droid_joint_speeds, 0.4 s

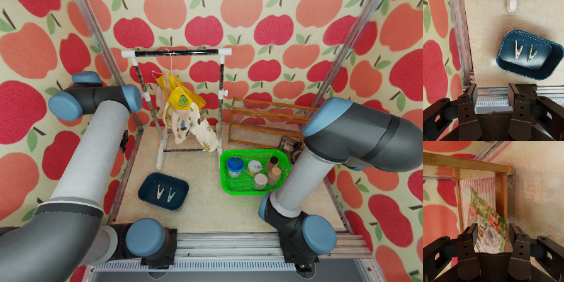R joints -219 -77 128 -11 72 -104, 488 -427 56, 76 -22 -61, -59 17 -79, 44. L joints -176 -105 104 -74 -89 4, 301 463 332, -26 0 -97, 0 -100 0, 44. Camera -137 63 893, 65 1 -76, -1 -100 -2

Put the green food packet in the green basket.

[-0.03, -0.10, 0.11, -0.20, -0.07, 0.04, 1.00, 0.00, 0.00, 0.00, 0.00, 0.00, 0.00, 0.48]
